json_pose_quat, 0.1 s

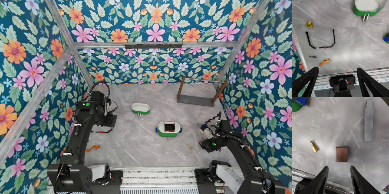R 162 -309 57, 20 11 -97, 39 -92 -3, 53. L 251 294 206, 25 -5 -97, -18 -98 0, 88. Camera -114 71 888, 63 0 -78, -2 -100 -1
{"right": {"position": [0.162, -0.309, 0.057], "rotation": [0.037, -0.974, -0.195, -0.109], "gripper": 0.053}, "left": {"position": [0.251, 0.294, 0.206], "rotation": [0.012, 0.988, -0.088, 0.126], "gripper": 0.088}}

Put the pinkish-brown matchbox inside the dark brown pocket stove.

{"right": {"position": [0.167, -0.312, 0.057], "rotation": [0.025, -0.972, -0.197, -0.124]}}
